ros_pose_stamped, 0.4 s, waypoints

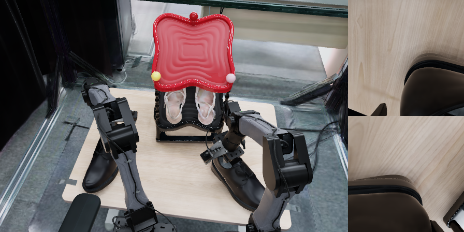R 294 -55 66, 12 18 -98, 77 61 20, 46. L 368 374 75, 25 -12 -96, -96 -17 -23, 46. Camera -366 54 974, 68 7 -73, 13 -99 1
right_pose: {position: {x: 0.2943, y: -0.0548, z: 0.0657}, orientation: {x: 0.431, y: 0.896, z: 0.108, w: 0.013}}
right_gripper: {position: 0.0460}
left_pose: {position: {x: 0.3679, y: 0.3736, z: 0.0746}, orientation: {x: -0.752, y: 0.645, z: -0.135, w: 0.037}}
left_gripper: {position: 0.0464}

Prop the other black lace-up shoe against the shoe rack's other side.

right_pose: {position: {x: 0.3013, y: -0.0497, z: 0.0666}, orientation: {x: 0.433, y: 0.893, z: 0.120, w: 0.024}}
right_gripper: {position: 0.0453}
left_pose: {position: {x: 0.3676, y: 0.3676, z: 0.0656}, orientation: {x: -0.750, y: 0.647, z: -0.134, w: 0.033}}
left_gripper: {position: 0.0453}
